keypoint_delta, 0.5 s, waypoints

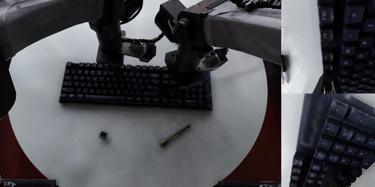R 107 508 241, 0 100 -1, 31 -1 -95, 0. L -75 506 300, -2 100 -1, -7 -1 -100, 16. Camera 549, 0 93 38, 100 0 0

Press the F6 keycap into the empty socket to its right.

R498526502501500499500500499 L501522501493499506491501475
